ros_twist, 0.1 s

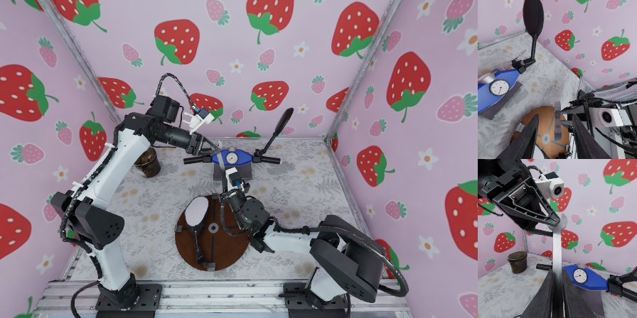R 326 -10 271, 89 41 19, 42 -91 0, 14. L 375 22 335, 4 -87 -48, -76 -34 56, 48. Camera -51 -57 802, 63 0 -77, -1 -100 0

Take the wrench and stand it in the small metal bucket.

right_twist: {linear: {x: 0.000, y: 0.000, z: 0.000}, angular: {x: 0.00, y: 0.00, z: 0.00}}
right_gripper: {position: 0.000}
left_twist: {linear: {x: -0.002, y: -0.010, z: -0.031}, angular: {x: 0.04, y: 0.09, z: 0.01}}
left_gripper: {position: 0.006}
